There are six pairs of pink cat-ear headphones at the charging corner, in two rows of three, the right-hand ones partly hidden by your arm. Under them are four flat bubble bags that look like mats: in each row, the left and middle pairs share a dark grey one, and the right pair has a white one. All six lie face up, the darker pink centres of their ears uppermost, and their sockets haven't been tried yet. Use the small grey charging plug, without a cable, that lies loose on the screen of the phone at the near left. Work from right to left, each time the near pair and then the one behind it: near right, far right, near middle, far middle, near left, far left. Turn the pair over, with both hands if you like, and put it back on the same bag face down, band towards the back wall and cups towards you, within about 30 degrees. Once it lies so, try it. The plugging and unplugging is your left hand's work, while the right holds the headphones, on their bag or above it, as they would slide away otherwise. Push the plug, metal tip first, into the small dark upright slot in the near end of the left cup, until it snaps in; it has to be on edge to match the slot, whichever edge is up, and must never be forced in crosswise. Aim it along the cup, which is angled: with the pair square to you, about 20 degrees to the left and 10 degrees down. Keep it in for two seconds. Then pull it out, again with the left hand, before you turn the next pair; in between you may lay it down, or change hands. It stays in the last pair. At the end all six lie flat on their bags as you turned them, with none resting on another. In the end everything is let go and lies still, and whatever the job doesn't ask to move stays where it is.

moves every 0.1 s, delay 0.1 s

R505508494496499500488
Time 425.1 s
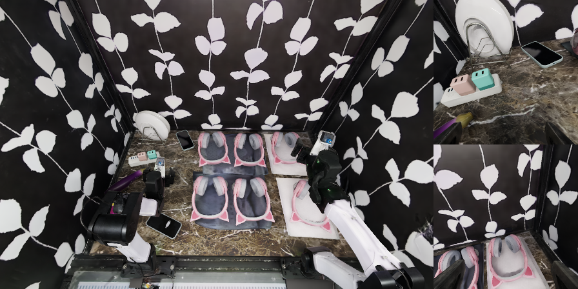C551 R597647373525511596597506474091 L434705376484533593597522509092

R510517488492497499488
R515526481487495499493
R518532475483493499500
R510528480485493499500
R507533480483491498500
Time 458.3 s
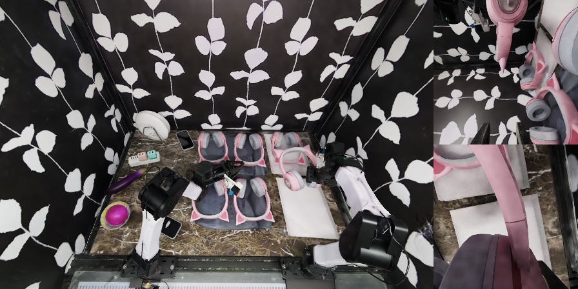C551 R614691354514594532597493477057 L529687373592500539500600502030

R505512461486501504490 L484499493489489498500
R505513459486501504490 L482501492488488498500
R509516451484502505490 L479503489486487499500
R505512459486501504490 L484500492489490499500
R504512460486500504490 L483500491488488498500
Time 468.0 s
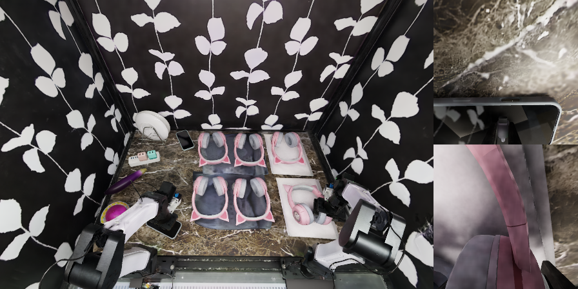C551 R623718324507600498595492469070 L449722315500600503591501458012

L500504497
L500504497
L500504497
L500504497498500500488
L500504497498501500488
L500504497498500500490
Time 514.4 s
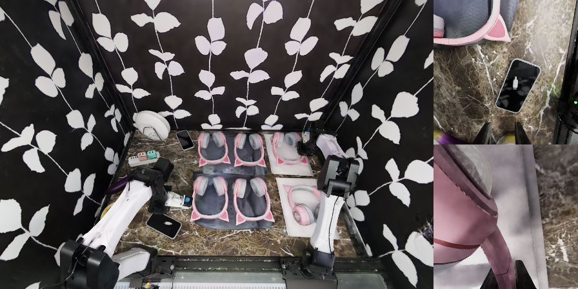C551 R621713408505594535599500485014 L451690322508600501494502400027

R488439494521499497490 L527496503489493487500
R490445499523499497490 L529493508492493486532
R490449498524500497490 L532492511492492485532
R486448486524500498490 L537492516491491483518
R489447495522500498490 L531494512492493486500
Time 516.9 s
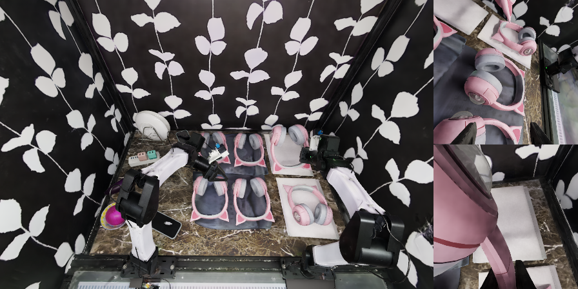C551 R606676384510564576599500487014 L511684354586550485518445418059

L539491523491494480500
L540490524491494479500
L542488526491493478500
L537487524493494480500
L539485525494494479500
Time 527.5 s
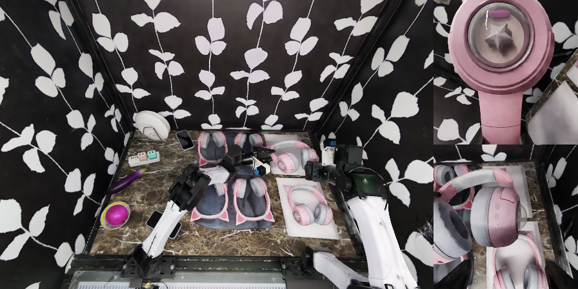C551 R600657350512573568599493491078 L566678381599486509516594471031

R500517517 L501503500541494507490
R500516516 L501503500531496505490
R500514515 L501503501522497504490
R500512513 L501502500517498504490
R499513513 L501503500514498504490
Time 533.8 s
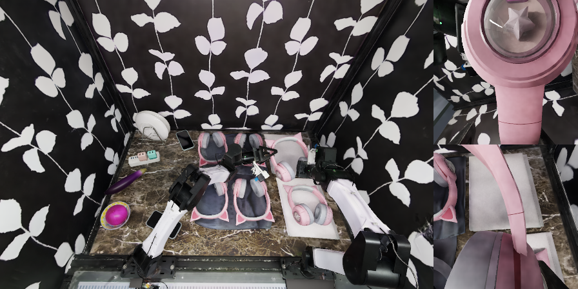C551 R603684368513574565599495486058 L566675382599486509510592538062

R501493502 L500510500498500503500
R501493502 L500509501498500503500
R500494502 L486511499498500503500
R499494502 L472513497498500503500
R500494502 L460512492497498503500
R501494501 L453502492497496502500
R501495502 L457492492499495501500
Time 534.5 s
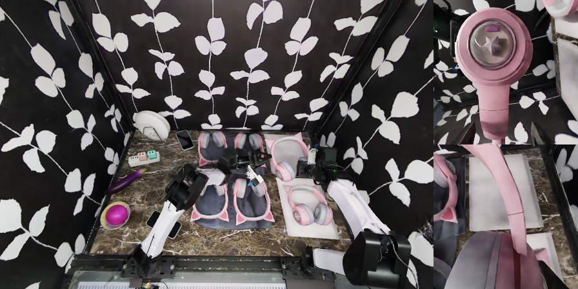C551 R603683367513574566599495486058 L556684380599494511502595531062

R500497502 L462491487495493503500
R500499502 L464496482491490505500
L474501487492491505500
R504498513496502501490 L472506490489489507467
R508497524491503502490 L469513491486486509467
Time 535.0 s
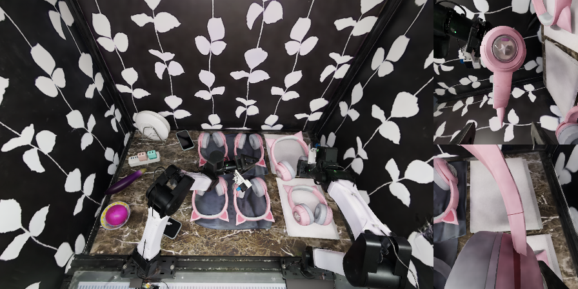C551 R603682368513573567599495486058 L544680373598499518496597525055

R508497523491503502490 L474517492486488508482
R512503524487505502490 L474514493487488508500
R514511522482506503490 L473514494486487508500
R515513523481507504490 L472519491485488509500
R517520523479508504490 L470517490485488509500
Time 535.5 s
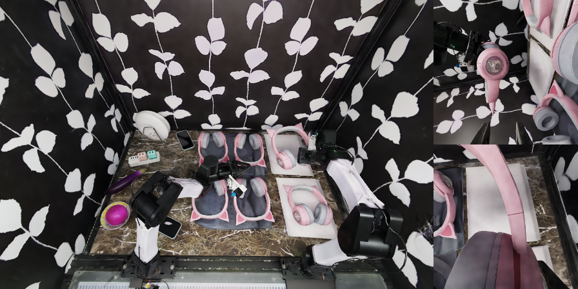C551 R607679382514578561599495484058 L534683367595512530484598510030

R518526518477509505490 L469517491484487510500
R517527517477508505490 L470520490484487510500
R517535513476509505490 L468521490483487510500
R517541508475509505490 L466523489483486511500
R515540503476509505490 L468524488483487510500
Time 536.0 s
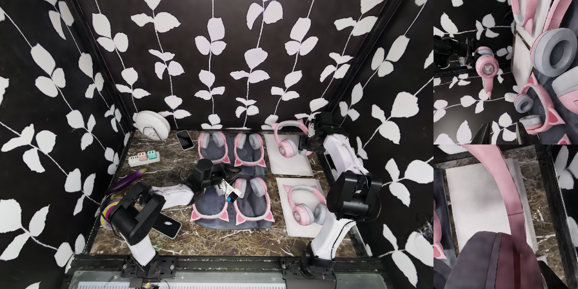C551 R613684396515588545597494478058 L523684361588526539475597494030

R515546499475509505490 L466524486482487511500
R515550493475509505490 L464525485481486511500
R512544489478507505490 L467525487483488511500
R508547484480506504490 L464527485482486512500
R505548481482505504490 L460530482480485513500
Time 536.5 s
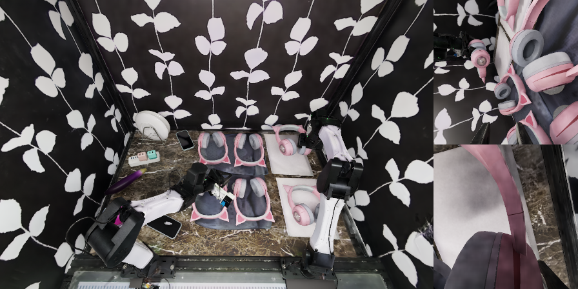C551 R620699403514596526596493472057 L511687355578542545466590474030

R502537483486504503490 L467528485483488511500
R502536485489504503490 L464527483482487511500
R502536486490503502490 L461529481480486512500
R502532486491503502490 L467526483483488511500
R501526486492503502490 L464525481482487511500
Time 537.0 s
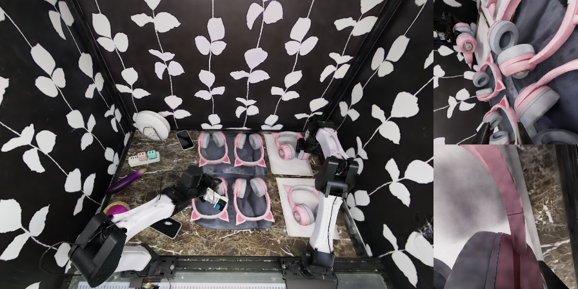C551 R620706402514597521595493471057 L501691349568557547462581456030

R501522487492503502490 L461528478480486513500
R501519486492503502490 L467525482483488511500
R501517486492503502490 L464524480482487511500
R501517486492503502490 L461524478481486512500
R501517486492502502490 L467520483484489510500
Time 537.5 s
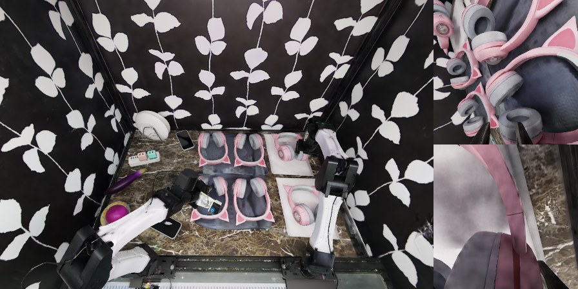C551 R620708402514597521595493470057 L490695342554571544461568438030

R500515487492501502490 L465518480483488511500
R499511489494500501490 L463517478482487512500
R498504494497500501490 L470513483486489509500
R499498498 L468511481485488510500
R499496501 L464513479483487511500
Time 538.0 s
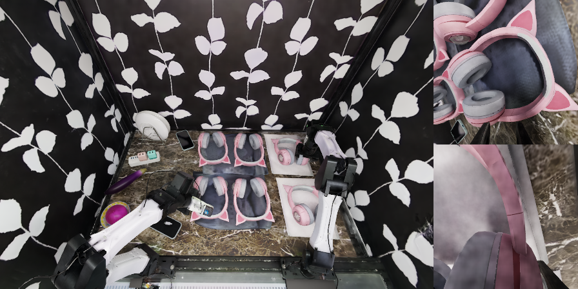C551 R620713398512598513595492469057 L478700335540584537463551422030

R499496502 L470510483486489509500
R499496502 L467511480485488510500
R500496502 L464512476483487511500
R500496502 L471509481486489509500
R500496502 L468510478485489510500
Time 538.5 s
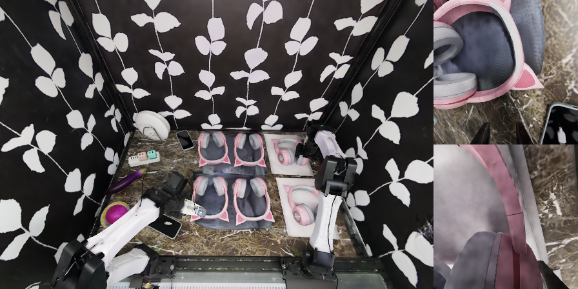C551 R620713398512598512595492469057 L467703329526593527471534411030

R500496502 L466510477484489510500
R500496502 L470509480486490509500
R500496502 L472508480486491509500
R500496502 L475508480487492509500
R500496502 L475508481487491509500
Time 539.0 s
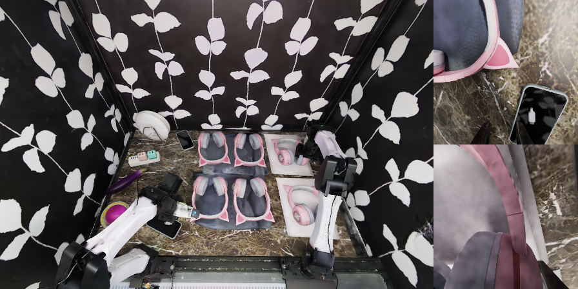C551 R620713398512598512595492469057 L457705323515598516479519404030

R500496502 L479507483488493508500
R500496502 L481507484488494507500
R500496502 L483506486489495506500
R500497502 L485505487490495505500
R500497501 L487504487491496505500
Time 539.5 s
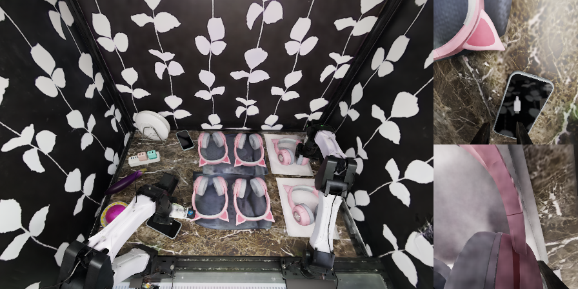C551 R620713398512598513595492469057 L451707320507599509486510401030

R500498501 L488504487492497505500
R500498500 L487504487491496505500
R500498500 L488504488491496504500
R500498501 L490504489492497504500
L493503490493499503500
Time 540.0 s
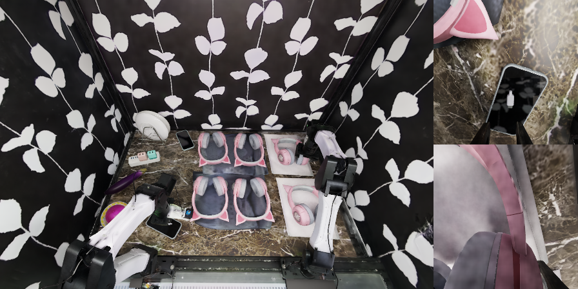C551 R621713398512598513595492469057 L449708318504600505490505401030

R500498500 L495502491494499503500
R500498501 L495502491494499502500
L495502492495499502500
L496502493495499502500
L498501496497500501500
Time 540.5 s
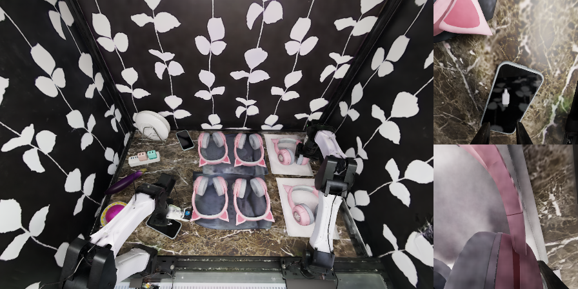C551 R621713398512598513595492469058 L447708316502600501491501400030

L499500498
hold
hold
hold
hold
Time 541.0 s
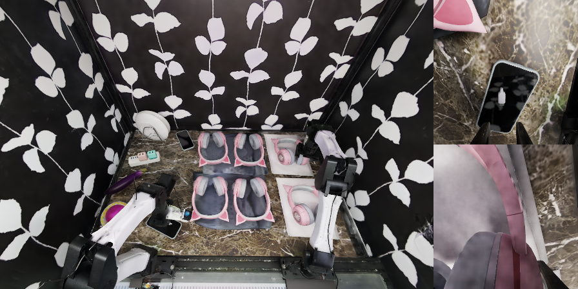C551 R621713398512598513595492469058 L447708316502600499491499400030

hold
R500504500 L500509501
R500508500 L499518502501501500500
R500512500 L499526502
R499515498 L499529501500502500500
R499516496 L500523503
R499515496 L500519505
R500512497 L500517504502502500500
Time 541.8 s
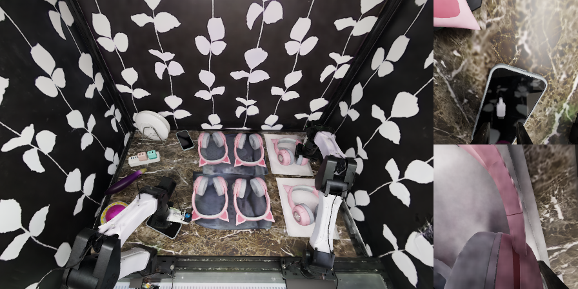C551 R621715399513598514595492469058 L447715317502600499491499400030

R499512497 L500516501
R499511497 L500514500
R499510496 L500510499
R499509496 L500508499
R499509496498500500514 L500506497
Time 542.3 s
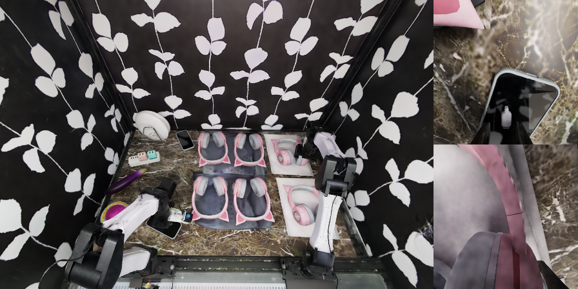C551 R621716399513598515595492469058 L447718318502600500491500400030

R499509495497500500513 L499506496
R499509495497500500512 L499506496
R500510494497500500500 L499506496
R499511494496500501500 L499505496
R499509495497500501500 L500503498
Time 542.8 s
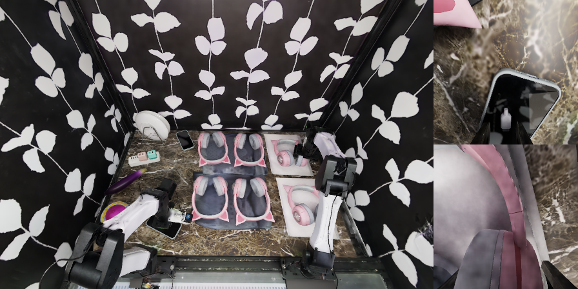C551 R621716399513598515595493469069 L447719317502600500490500401030

R499506497 L500505499
R499506497 L500506500
R500506497 L500508500
R500506497 L500507501
R499505497 L501504502
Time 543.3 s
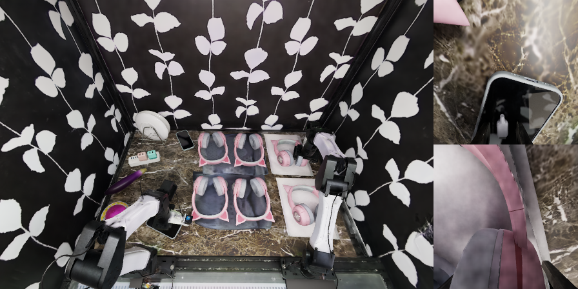C551 R621716399513598515595492469069 L446721317501600499490499401030

R499505498 L501502501
R499504498
R500503499
R500503499
R500503499
R500503499
R500503500
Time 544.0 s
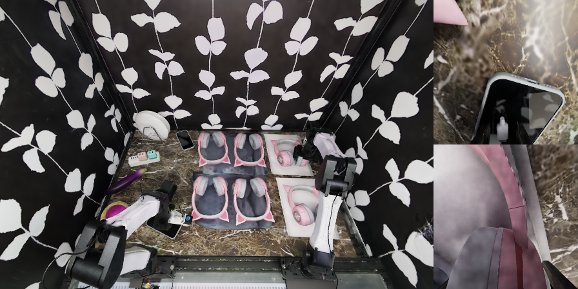C551 R621717398513598514595492469069 L446722317501600499490499401030

R500503500
R500503500
R500503500
R500502500
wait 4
R500500500500500499460 L500502500500500500484
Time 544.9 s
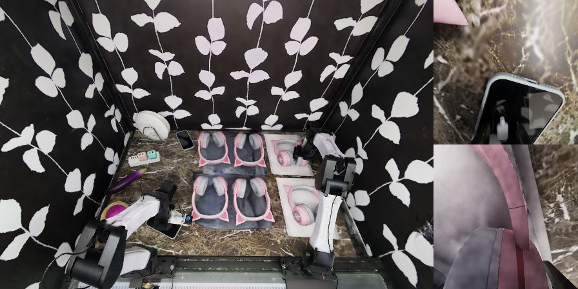C551 R621717398512598513595492469069 L446722317501600499490499401030

R500500501500500499460 L500501500500500500484
R500500501500500500460 L500502499499500500491
R500500501500500500460
R500500501500500500460
R500500501500500500460
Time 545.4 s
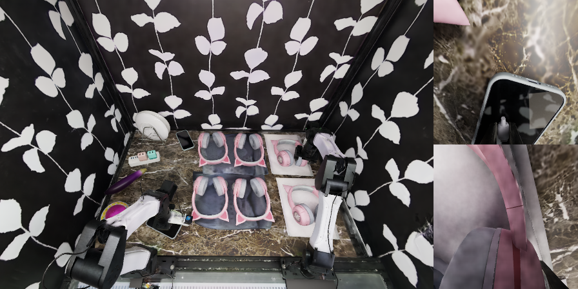C551 R621717398513598513595492469057 L446722317501600499490500401015

L500501499499500500495
L500501499499500500495
L500502499
L500502499
hold
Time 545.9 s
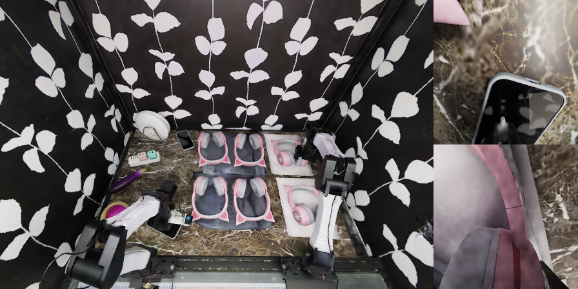C551 R621717398513598513595492469057 L446722317501600500490500401011

hold
L500501499499500500488
L500501499499500500488
L500502499499500500490
L500501499499500500490
L500501499499500500490
R500485500 L500487499
R500470500 L501472499
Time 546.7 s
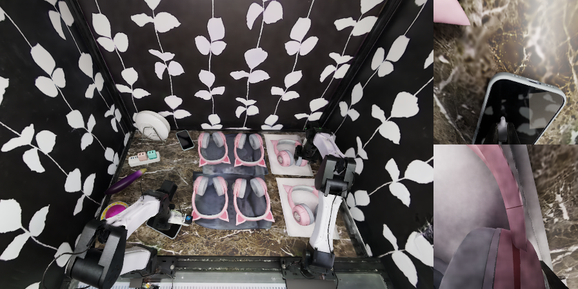C551 R621717398513598513595492469057 L446722317501600499490500401010

R490455493501502504490 L516461507504505496490
R480444484502504507490 L531453514508508492490
R468454474502506512490 L540462514510510490490
R459457470504507514490 L543473512508509488490
R454462470507508516490 L542481512507508488490
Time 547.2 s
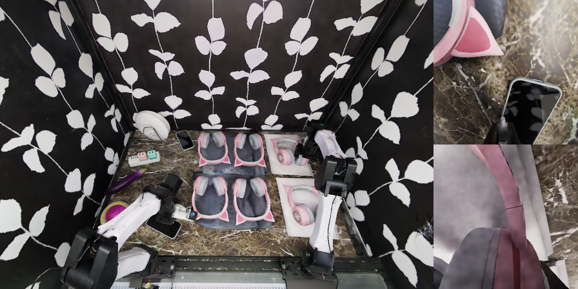C551 R617711394507599508594496466057 L454711321506600507479508402010

R465467482508506512490 L532484512506505490490
R469472489510507512490 L536482517509505488490
R470475492510507512490 L541481520510507487490
R468477487510508513490 L547479521511508486490
R475474493510505510490 L551477524512509485490
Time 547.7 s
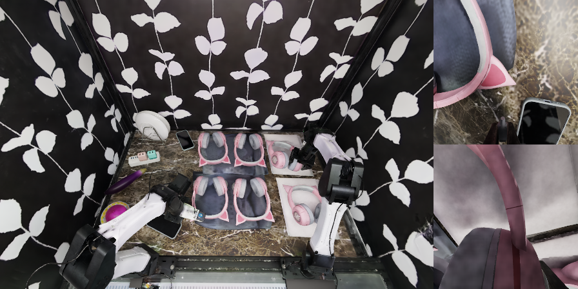C551 R603710382493600507590509458057 L467709324517598513468518407010

R483472501510504507490 L552476525513509484490
R492473508510502504490 L551476525513509484490
R495475507509502503490 L552475526513510483490
R496476505508501502490 L554474526513511483490
R496476505508501502490 L554473526513511483490
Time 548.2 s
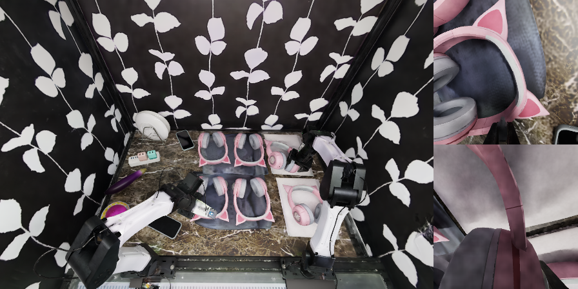C551 R600709381489599509589514456057 L480706330529593521461531413010

R497477504508501501490 L555472526514512483490
R497482503506500501490 L556470526515512482490
R498491501503500501490 L555470525514513483490
L556468525515513482490
R500506499 L557467525515514482490
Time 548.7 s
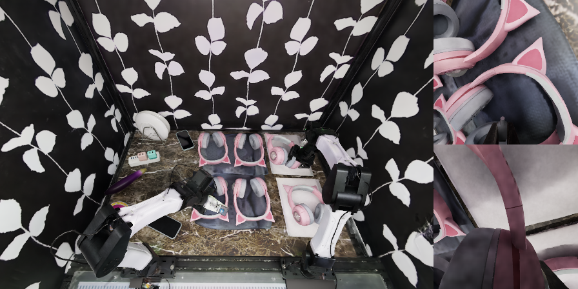C551 R599701383487598517588519456057 L496704338544586526455546424010

R500506499 L556467523515513482490
R500505499 L557466524515514482490
R500504500 L558464524515514482490
R501504500 L557464523515514482490
R500504500 L557463522516514481490
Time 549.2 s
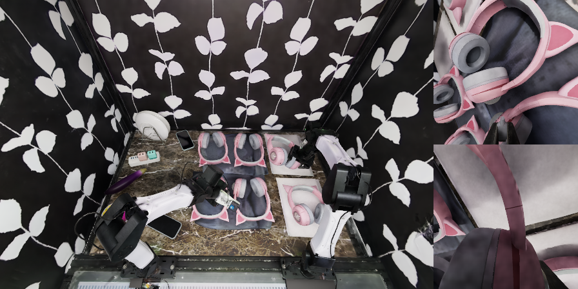C551 R599702382487598517588519456057 L512701345559576529452561437010

R500504500 L557463521516515481490
R500504500 L556463520515514482490
R500503499 L557461520516515482490
R500504499 L556460519516515481490
R500503499 L554461518515515482490
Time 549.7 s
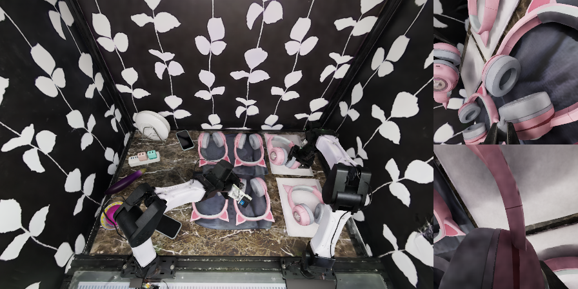C551 R599702382487598517588519456057 L531697353574562528454576454010

R500503500 L553462518515515482490
L550462516515514483490
L546463513514513484490
L538466508512511486490
L533467507510510487490
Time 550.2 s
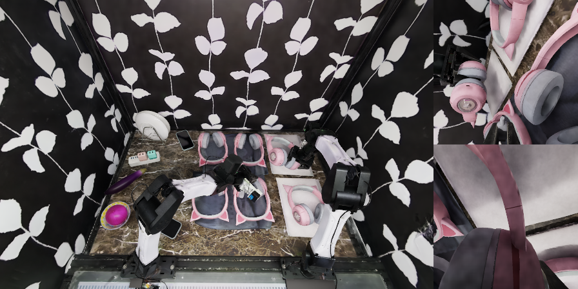C551 R599703382487598516588519456057 L545694360583550525458585468010

L528470506509509488490
L526471505508508489490
L523474504507507490490
L521474503507506491490
L520475503507506491490
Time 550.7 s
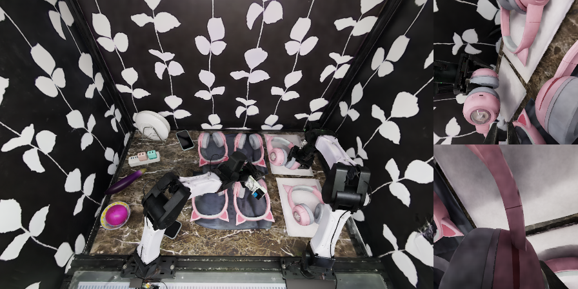C551 R599703382487598516588519456057 L552692362588543522462589476010

L519475503507506491490
L519475503506506492490
L517476502506505492490
L514477501505504493490
L511479499504504494490
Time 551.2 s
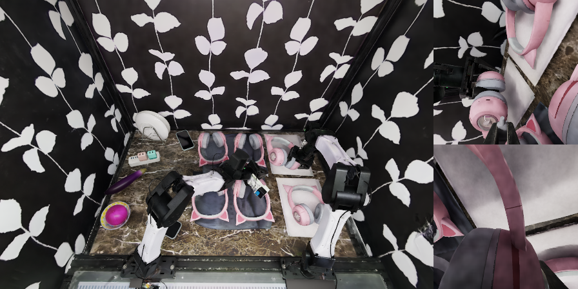C551 R599703382487598516588519456057 L555690364590539521464591480010

L511480499504504494490
L510480499504504494490
L510480500504503494490
L509482500503503495490
L506488499502502496490
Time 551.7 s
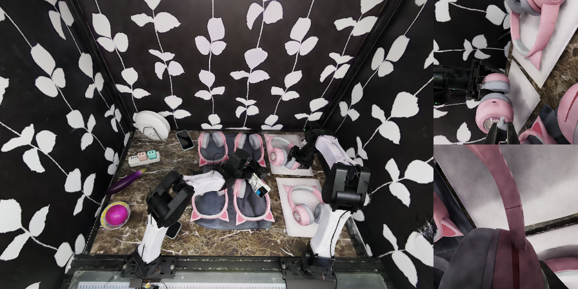C551 R599703382487598516588519456057 L558686364592535519468593483010

L503495499
hold
L499503500
L499504500
L499503500
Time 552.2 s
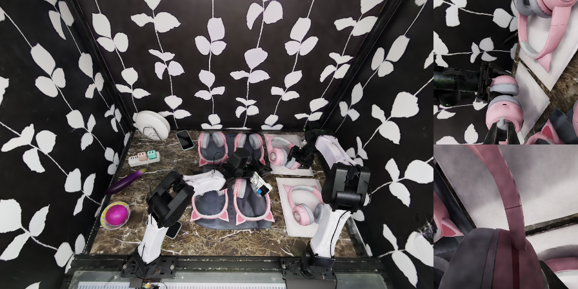C551 R599703382487598516588519456057 L559684364593533518470594485010

L499503500
L499503500
L499502500
L499502500
L499502500
L499502500
L499502500
L499502500
L499502500
L499502500
L499502500
L499502500
L499502500
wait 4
L509503502499501500490
L520506504499503499490
L530507506499505498490
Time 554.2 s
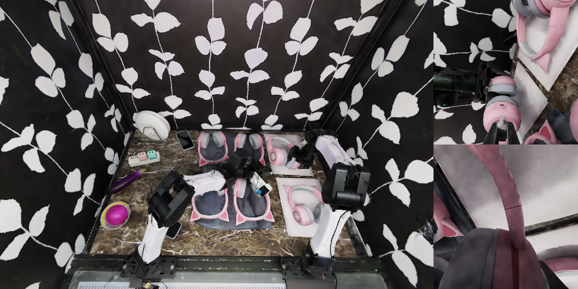C551 R599703382487598516588519456057 L559686364592534518469594484010

L534503505499507497490
L528497502499506497490
L524492502499506497490
L520491502499506497490
L519492503500505497490
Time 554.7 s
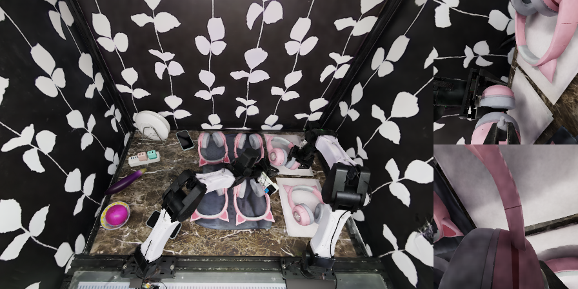C551 R599703382487598516588519456057 L569691367593533513469594483010

L515496501499505498490
L511498502499504498490
L509496503500503498490
L507494505500503498490
L506492507500503498490
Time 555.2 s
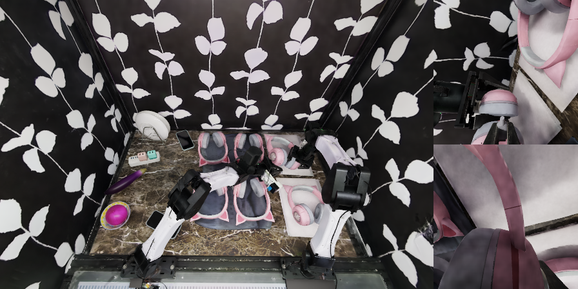C551 R599703382487598516588519456057 L573692369594533510469594483010

L505492507501502498490
L503493504
L502494503
L502493502
L502493502
L502493502
L502492503
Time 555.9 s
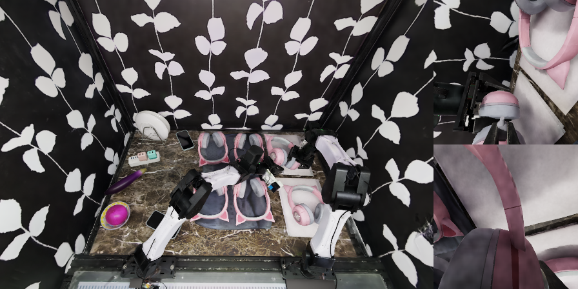C551 R599703382487598516588519456057 L575692369594532509470594483010

L501493502
L500496502
L499499501
hold
hold
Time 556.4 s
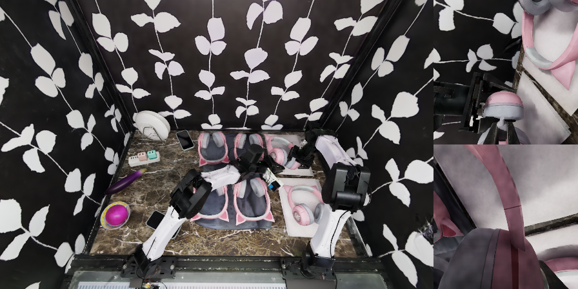C551 R599703382487598516588519456057 L575690370595531508471594484010

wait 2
L500500503
L499500505501498501490
L499500506501496501490
L498502507501495501490
L498502508501494501490
L498502509502493501490
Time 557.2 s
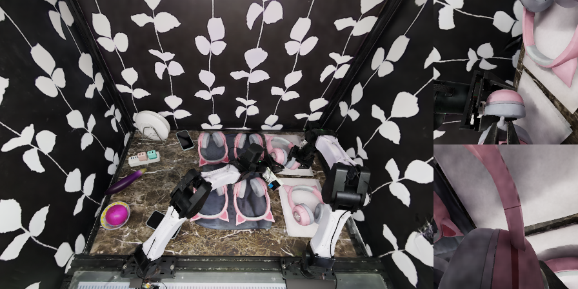C551 R599703382487598516588519456057 L575690371595531510471594485010

L498502510502493501490
L497502511502493501490
L498501508501494501490
L499501507501495501490
L499501505501496501490
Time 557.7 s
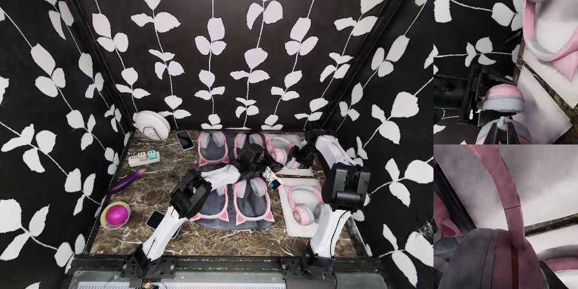C551 R599703382487598516588519456057 L575690373594532513470594484010

L499500505501496500490
L499500505501497500490
L499500504501497500490
L499500504
L499500503
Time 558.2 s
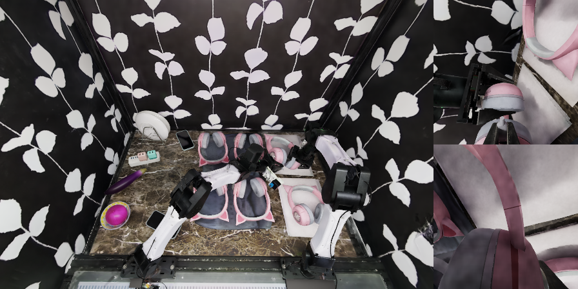C551 R599703382487598516588519456057 L575691373594532515470594484010

hold
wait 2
R499501495498499500490 L493500510500499500490
R498501491496498500490 L487500519
R497502490496498501490 L486500520
R496502488495497501490 L483500523
